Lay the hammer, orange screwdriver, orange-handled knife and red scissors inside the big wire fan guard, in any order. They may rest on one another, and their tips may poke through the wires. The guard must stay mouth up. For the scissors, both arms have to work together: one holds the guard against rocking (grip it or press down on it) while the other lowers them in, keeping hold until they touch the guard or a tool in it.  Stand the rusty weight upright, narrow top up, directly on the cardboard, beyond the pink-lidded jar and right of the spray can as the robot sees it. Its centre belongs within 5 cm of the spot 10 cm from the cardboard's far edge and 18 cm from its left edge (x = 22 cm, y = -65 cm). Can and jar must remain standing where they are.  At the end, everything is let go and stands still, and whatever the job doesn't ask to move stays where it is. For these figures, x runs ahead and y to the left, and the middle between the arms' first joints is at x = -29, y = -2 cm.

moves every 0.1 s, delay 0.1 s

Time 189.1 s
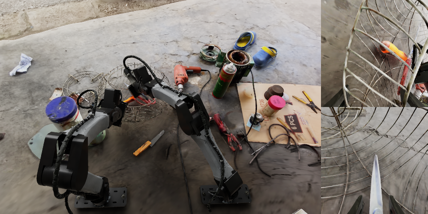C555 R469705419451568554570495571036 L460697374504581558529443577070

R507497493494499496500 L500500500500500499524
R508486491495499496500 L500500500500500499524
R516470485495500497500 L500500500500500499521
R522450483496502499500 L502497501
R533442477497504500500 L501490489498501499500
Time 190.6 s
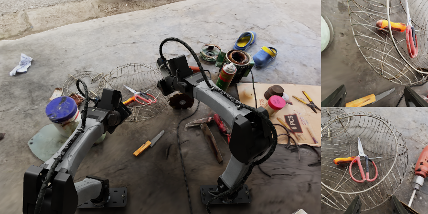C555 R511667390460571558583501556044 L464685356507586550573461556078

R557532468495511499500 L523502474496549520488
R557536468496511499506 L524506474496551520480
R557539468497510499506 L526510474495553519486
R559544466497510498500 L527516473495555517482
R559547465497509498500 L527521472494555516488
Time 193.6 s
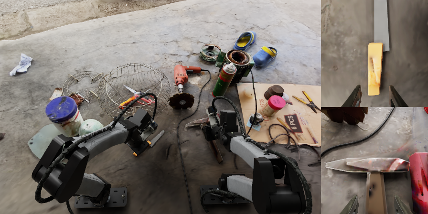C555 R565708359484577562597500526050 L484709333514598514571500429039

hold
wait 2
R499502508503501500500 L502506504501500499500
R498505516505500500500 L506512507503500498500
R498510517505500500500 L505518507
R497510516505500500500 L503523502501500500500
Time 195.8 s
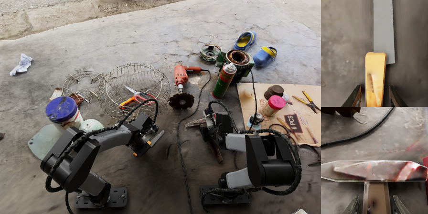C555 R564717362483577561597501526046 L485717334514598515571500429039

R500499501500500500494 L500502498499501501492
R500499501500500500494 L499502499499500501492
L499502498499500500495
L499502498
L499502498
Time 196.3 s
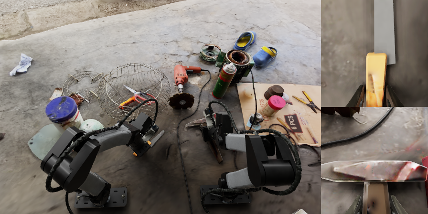C555 R564717362483577561597501526041 L485717334514598515571501429032

L500502498
R500499501500500500460 L500502497499501500468
R500499501500500500460 L500502497499501500468
R500499501500500500471 L499502497499500501480
R500499501500500500471 L499502497499500501480
R500499501500500500470 L499502497499500501480
R500491491496500500490 L493494486496500503490
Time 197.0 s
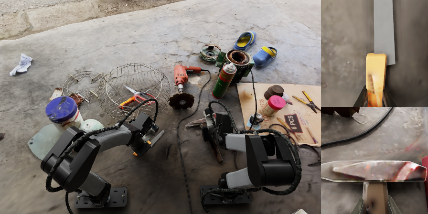C555 R564717362483577561597500526030 L485717334514598515571501429020

R501483480491500500490 L488486474493500505490
R501467488497500500490 L483474467495500504490
R501453503506500501490 L480463466498500502490
R500455517511499501490 L481465477502499499490
R499458527515499501490 L483472487503499498490
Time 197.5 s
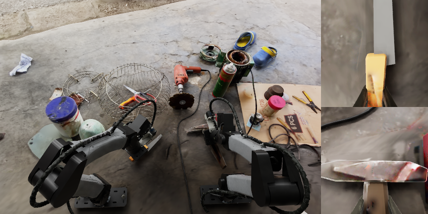C555 R565714353485585550597502525030 L481711326513598512570500428020

R498464529516499502490 L488485493
R498468527516499502490 L492492496
R498469527516499502490 L497494499
R497468529517498502490 L499494501
R497469528516499502490 L500493502503501499490
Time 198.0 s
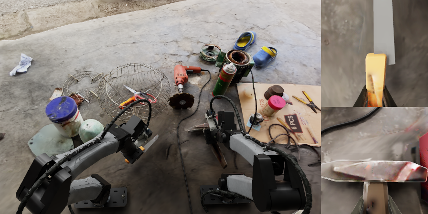C555 R565711354485585550597502525030 L478707323513598512571499429020

R497473526515499502490 L500493503503500499490
R497479521512499501490 L500493503503500499490
R498487515508499501490 L500495503
R499493509505499501490 L500497502
R499496506503499500490 L500498502
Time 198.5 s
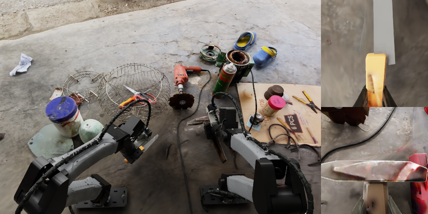C555 R564705359484579559597501525030 L478706323514598513570500429020

R499498503 L501498503
R499500502 L501498503
L500498502
L501498502
L501498502
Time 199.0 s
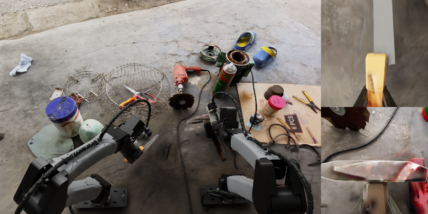C555 R564704361483577561597500526030 L478706323514598513570500429020

L501498502
L501499502
hold
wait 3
R497493497497501500490
R493486495493501500490
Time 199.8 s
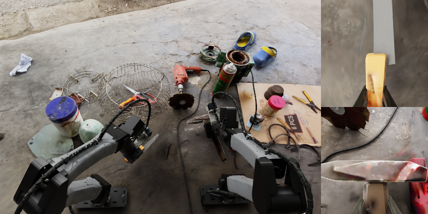C555 R564704361483578561597501526030 L478705323514598514570500429020

R483465502493499499490
R474449507494498500490
R467442514496497500490
R466445517496498500490
R467461516493499499490
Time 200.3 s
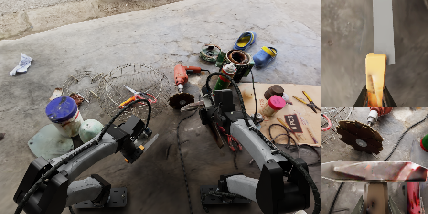C555 R553683369479575562595499533030 L478705323514598514570500429020

R469473513491500498490
R468482513491501498490
R467483515491501498490
R461482522493501498490
R456480529495502499490
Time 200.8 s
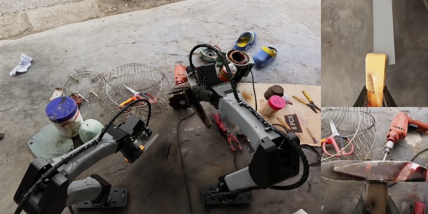C555 R536667381474577558592501539030 L478705323514598514570500429020

R447480537498502501490
R442480542500502503490
R440483545502503505490
R440485546504503506490
R439486547508503508490
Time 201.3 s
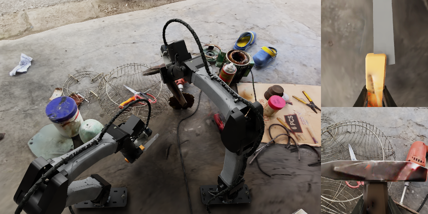C555 R509658401467574559590505544030 L478705323514598514570500429020

R437486549511503509490
R437490548515502511490
R436490548519501514490
R449499536518500512490
R460502528516500510490
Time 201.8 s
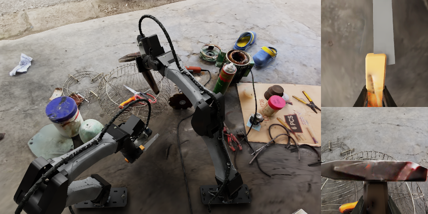C555 R481661420457561567587509548030 L478705323514598514570500429020

R477507516511501506490
R487510509508501503490
R495502505506502502490
R498496504505502502490
R498487504506503502490
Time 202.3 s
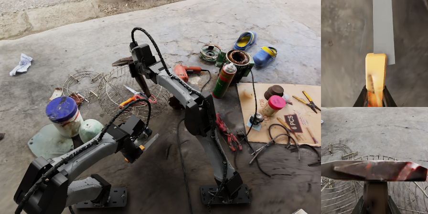C555 R473671424454557568586509551030 L478705323514598514570500429020

R498485504506502503490
R499486504506502502490
R499486503506502502490
R499488502505502502490
R500489500504502501490
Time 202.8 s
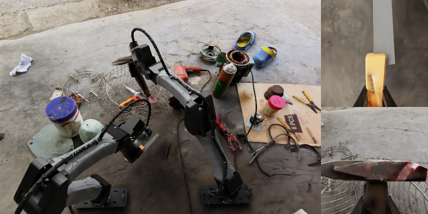C555 R473670425453555569586509550030 L478705323514598514570500429020

R500488499503501501490
R501485500503501501490
R502484500
R502485500
R502486499
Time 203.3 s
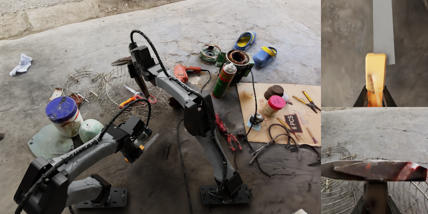C555 R472671425455554571587508549030 L478705323514598514570500429020

R502487499
R502487499
R501491499
R501496500
R500502500
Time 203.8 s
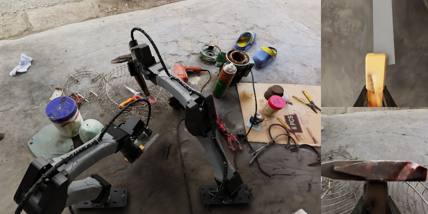C555 R472667425454552572587508549030 L478705323514598514570500429020

R500505501
R500505501
R500505501
R500505501
R500505500
R500505501
R500505501
R500505500
R496514500500498499490
R493524500501496498490
R493541498498494495490
R494556495495493493490
R498566491490492490490
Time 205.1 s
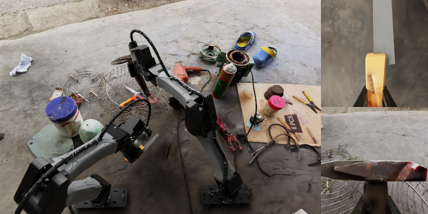C555 R472670425454552572586505551030 L478705323514598514570500429020

R501574490487492488490
R504577492485492487490
R507580492484493486490
R506574493485494488490
R507562496487496491490
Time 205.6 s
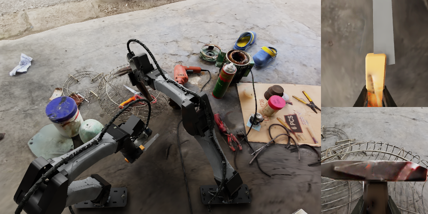C555 R472684423455562565582501557030 L478705323514598514570500429020

R506545499491498495490
R503533501495498498490
R502530499496499499490
R502534497495498498490
R502534495494498498517
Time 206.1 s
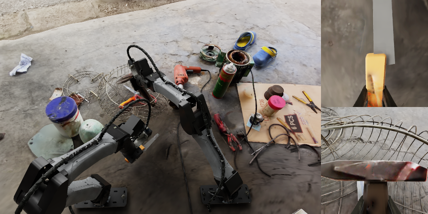C555 R474696423458569559581499558030 L478705323514598514570500429020

R503535493493499497517
R504533492492499497515
R511544483486499492500
R518546474480499488500
R522541468478499486500
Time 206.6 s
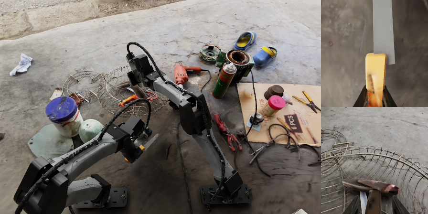C555 R470687428453557567581499558045 L478705323514598514570500429020

R533529461476500484500
R542519456475502482500
R553516454474504480500 L499489504
R561522453473506479500 L499479508501499499490
R569535453470508478515 L500461521504496498490
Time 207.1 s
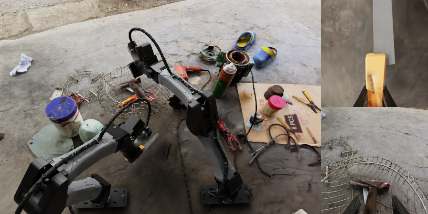C555 R474668423453556568581499558045 L478705324514598514570500429020

R574546452468509478515 L502450529506494497490
R578559451466510478522 L501448536505492497490
R579566450464510479514 L500452538502491497490
R585570448463511481524 L496463538498488499490
R590569446462512483518 L495469538495486499490
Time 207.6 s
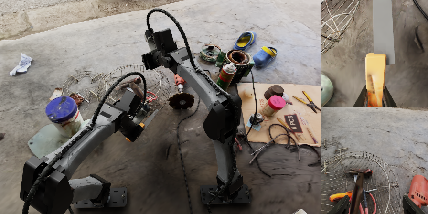C555 R498648414463561570587497549078 L480684341517595526578503438020

R595570443461514486511 L494476539493484500490
R595568442461514488500 L493481539491482500490
R586569444462513490500 L492486538490481501490
R575571446463511491500 L491490536489480501490
R556573451464508492500 L491494534489480501490
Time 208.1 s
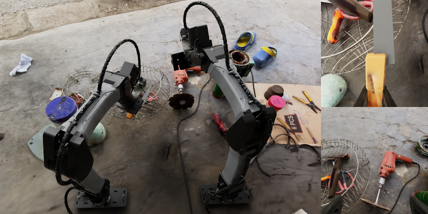C555 R533643406479568570595498530092 L478673362512596524589500455020

R542575455465506493500 L490497533489479502490
R524575461466503494500 L490501532490479502490
R513576463466500495500 L490504532490479503490
R507575465467499495500 L489509532492478503490
R506575466468499495500 L489513534493477503490
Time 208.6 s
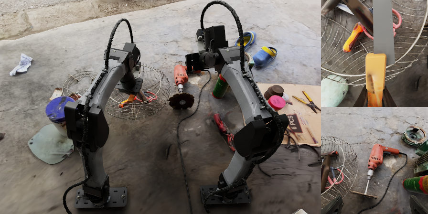C555 R545642402485570569597498523092 L476672381506598519597498477020

R506574466468499495500 L486525533494473505490
R506574466468499494500 L483534534495470507490
R507568468470500495500 L482547530497470509490
R506557472474500495500 L482553528500472510490
R506542475479500496500 L485547515500479510490
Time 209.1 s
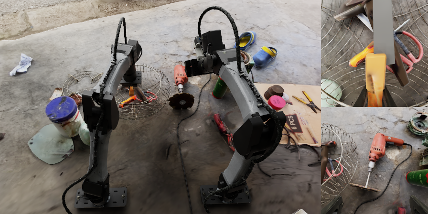C555 R545652400486579560597500524092 L472683397495599515600504508020

R505525477485500497500 L487540506499485508490
R505513480490500498500 L491526500498490506490
R504508484492500498500 L495515500499494504490
R504505488494500498500 L496509500499496503490
R502501492497500499500 L497508499499497502490
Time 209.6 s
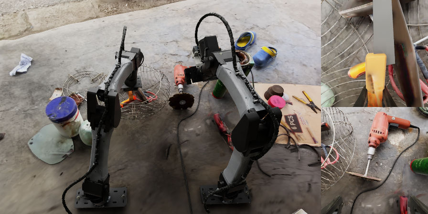C555 R546661395488587549597500524092 L469694400486598513597510521020

R501498496 L497508498499497502490
R500496500 L497508497498498502490
R500496501 L498507497498498502490
R500496501 L499505497
R500495501 L499504497
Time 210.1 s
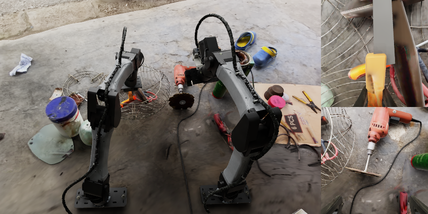C555 R547662393488588546597500524092 L468695400485598513596512524020

R500496502 L500502497
R500496502 L500501498
R500496501
R500496501
R500496501
R500496501
